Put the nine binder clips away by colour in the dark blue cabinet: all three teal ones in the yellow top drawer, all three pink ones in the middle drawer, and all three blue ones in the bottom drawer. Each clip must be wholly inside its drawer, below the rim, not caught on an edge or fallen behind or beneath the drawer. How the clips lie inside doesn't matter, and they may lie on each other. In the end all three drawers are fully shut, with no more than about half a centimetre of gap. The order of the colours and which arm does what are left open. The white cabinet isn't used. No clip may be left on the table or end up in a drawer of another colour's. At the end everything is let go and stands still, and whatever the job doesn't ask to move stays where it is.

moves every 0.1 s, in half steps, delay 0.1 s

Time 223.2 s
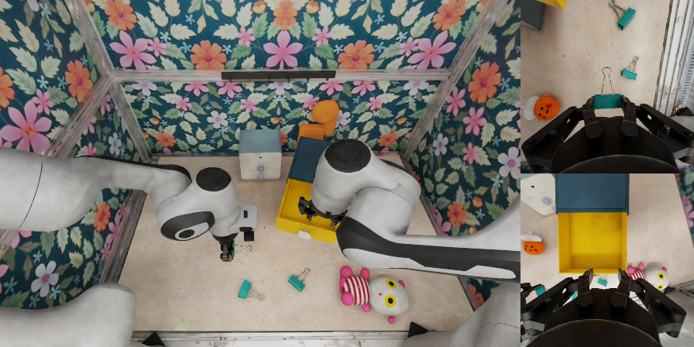C549 R545659347506598520596500470051e621555257 L479684338500600501498501400048e392563282

R605498533494498501500 L579398518498514501490
R609516526494498501500 L579398518498514501490
R606546514495500503500 L586410530498516501490
R597560506495500503500 L592420542499516503490
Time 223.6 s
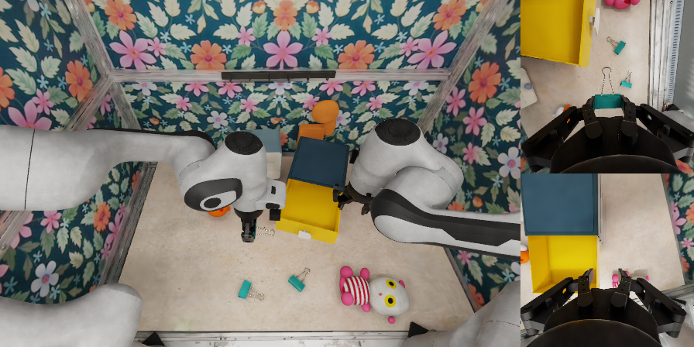C549 R568662353505599515595500470051e628557253 L496663342501600500487500401048e399562286

R584572494 L598454565499516503490e629466510
R575570495497498502500 L598476578498516501490e660466496
R559556495 L575514573496512500490
R527528499 L553512553500510500490
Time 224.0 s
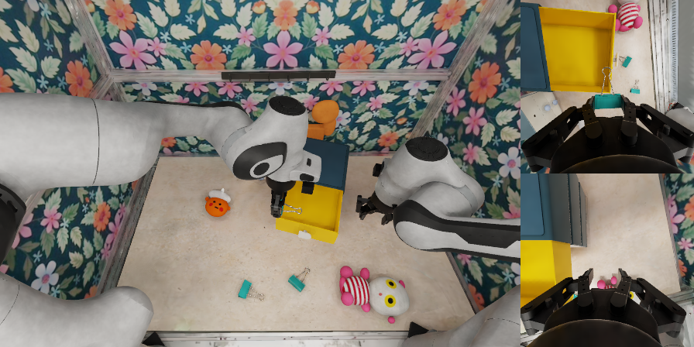C549 R584677351504599512596500470051e629557252 L514657356499600500476499403048e421558287

R519518501500500500500 L542502543503508496490
R511512499 L544510546501506497490
R511510499 L536552540496506500490e476546626
L529594536497504502490e479560635
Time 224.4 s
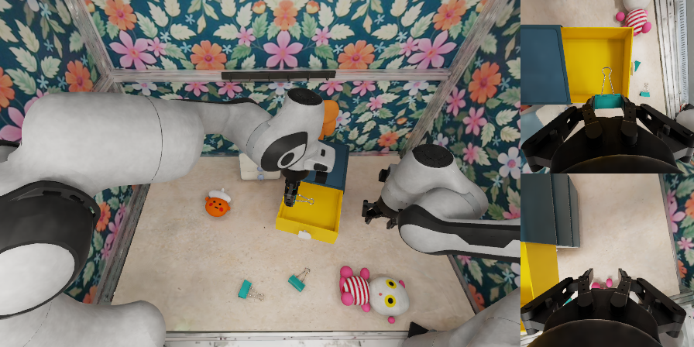C549 R587679351504599512595500470051e629557253 L522662364500600500471500404048e433560292

L515590523
Re513504502 L506562510
Re514504501 L502544499
L503546501
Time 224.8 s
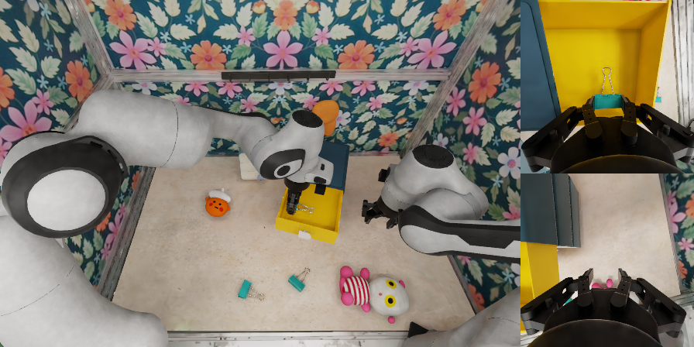C549 R587679351504599512596500471051e629557253 L524679366499600500471499404048e431568308

L503524505501500497514
L502504503501500497514
L503494498502500499514
L502496499500500500509
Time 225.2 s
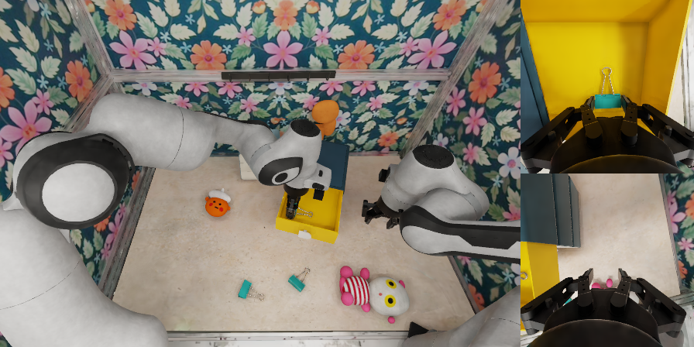C549 R587679351504599512596500471051e630557253 L524682367500600500471500404062e431569310

L500474500
L501450502
L499412498
L499396494
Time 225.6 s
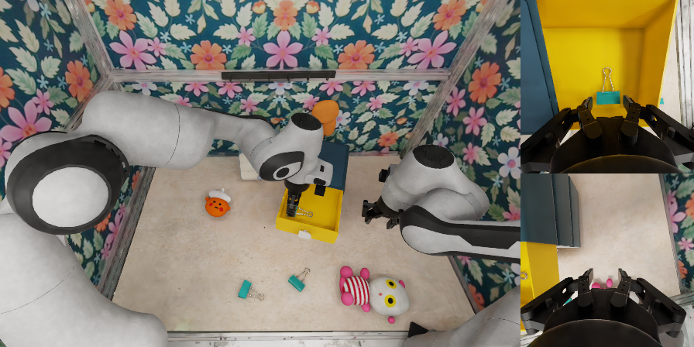C549 R587679351504599512596500470051e630557253 L524673367500600500471500404062e431566304

L477408458500502500500e485454415
L463436438e484452397
L461476439500502500500
L467496445499504498500
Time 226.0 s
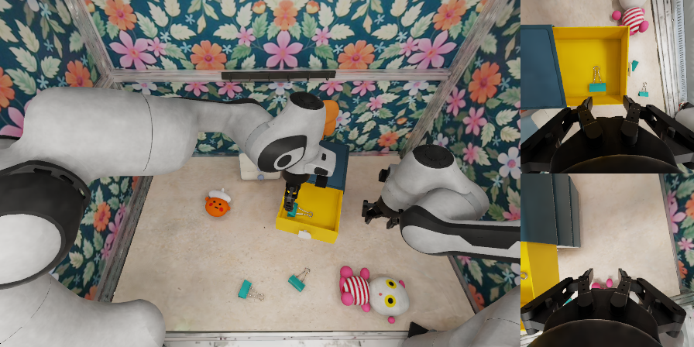C549 R587679351504599512596500471051e630557253 L519659358499600501470500405062e426559292

L471498448
L447500422499502498500
L436520405502504499500
L428544396
